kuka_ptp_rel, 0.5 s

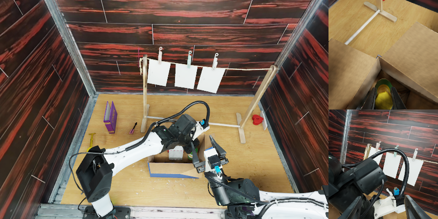R joints 83 58 27 62 57 -39, 186 -69 359, 91 33 27, 28 -94 21, 65. L joints -51 99 80 -28 6 5, 282 -80 190, 33 -60 -73, -87 -50 2, 22. Camera -101 53 893, 63 2 -78, 3 -100 0

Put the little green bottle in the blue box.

R: GRIP(65.7)
L: PTP_REL {A1 0.04, A2 0.42, A3 -3.05, A4 3.57, A5 -0.01, A6 0.11}
L: GRIP(11.9)
